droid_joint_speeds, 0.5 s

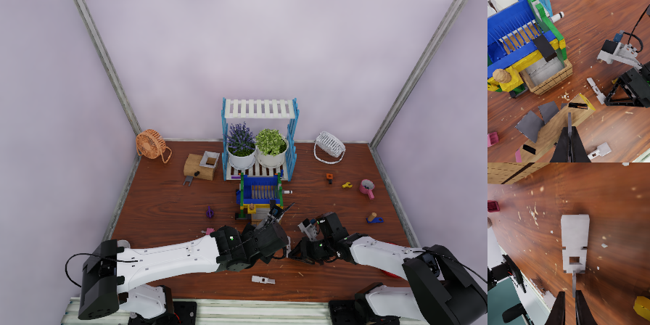R joints 24 77 21 -8 -40 39, 170 -110 24, 4 72 -69, -6 -69 -72, 11. L joints -71 80 62 -37 -26 -27, 181 -8 173, 57 -34 -75, -58 -82 -7, 3. Camera -115 58 882, 64 0 -77, 0 -100 0

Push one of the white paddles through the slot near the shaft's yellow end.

[0.02, 0.03, 0.00, 0.03, 0.01, 0.01, 0.89, 0.00, 0.00, 0.00, 0.00, 0.00, 0.00, 1.00]
